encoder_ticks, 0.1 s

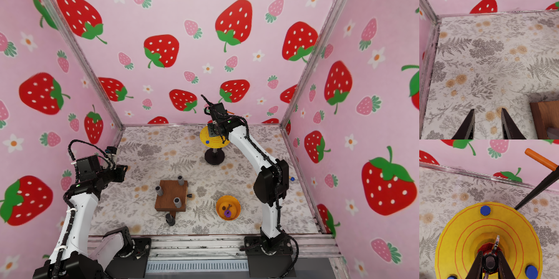R joints 28 113 112 -49 12 11, 477 -92 255, 66 12 -74, 20 -98 1, 18. L joints 18 55 46 -35 17 16, 289 346 204, 74 -7 -66, -10 -100 0, 31. Camera -126 -56 898, 64 0 -77, -1 -100 -1
2371,3329,3327,1490,2180,2179,18,2249,2677,2570,1652,2238,2231,31

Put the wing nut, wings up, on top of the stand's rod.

2371,3313,3322,1519,2179,2179,13,2249,2677,2570,1652,2238,2231,32
